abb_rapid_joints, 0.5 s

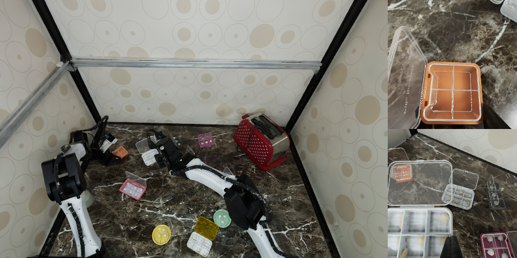R joints 47 130 108 -17 13 10, 439 138 144, 67 43 -61, 54 -84 1, 2. L joints 24 135 99 -36 40 58, 502 413 25, 47 -49 -73, -66 -74 6, 70. Camera -89 -8 900, 67 0 -74, 2 -100 1
T_ROB_R: MoveAbsJ [46.9,129.8,108.1,-16.9,13.0,9.5], vmax, fine, tool0;
T_ROB_R: g_MoveTo 2.4;
T_ROB_L: MoveAbsJ [23.8,135.0,99.2,-36.3,39.8,58.0], vmax, fine, tool0;
T_ROB_L: g_MoveTo 70.1;

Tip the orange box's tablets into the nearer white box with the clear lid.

T_ROB_R: MoveAbsJ [47.0,129.9,108.5,-17.4,12.7,9.4], vmax, fine, tool0;
T_ROB_R: g_MoveTo 0.0;
T_ROB_L: MoveAbsJ [24.3,135.4,98.2,-35.0,43.7,58.1], vmax, fine, tool0;
T_ROB_L: g_MoveTo 65.2;
